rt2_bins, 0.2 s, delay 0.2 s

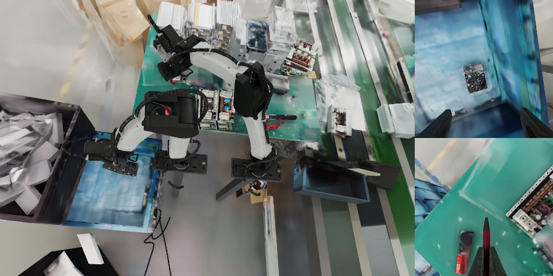R 326 254 111, 24 33 -91, 69 -72 -8, 7. L 7 399 -22, 23 24 -94, 95 -26 16, 80. Camera -263 169 875, 40 -12 -91, 6 -99 16

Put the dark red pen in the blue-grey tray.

0 121 113 134 127 134 116 253 128 128 128 128 128 128 37
